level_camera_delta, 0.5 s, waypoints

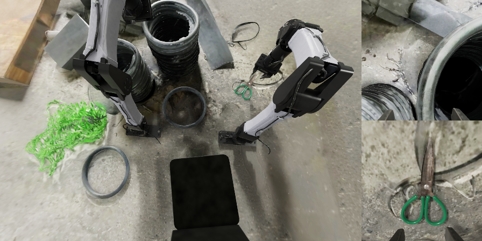R 379 609 372, -2 100 0, 83 2 -55, 44. L -182 421 530, -7 85 52, 99 0 13, 61. Camera 717, -4 98 21, 100 4 0

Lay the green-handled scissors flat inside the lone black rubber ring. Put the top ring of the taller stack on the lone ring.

R505543503499505499499 L500495504503497501499
